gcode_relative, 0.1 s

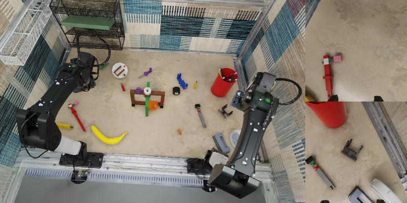R 219 -396 264, 47 -22 -85, -42 -91 0, 46. L 313 326 181, 36 34 -87, 51 -85 -12, 35. Camera -184 -28 946, 49 1 -87, 6 -100 2

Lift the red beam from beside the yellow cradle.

T2 G91 G1 X-5.8 Y12.2 Z-8.7 A-0.9 B1.9 C1.0 S36.3
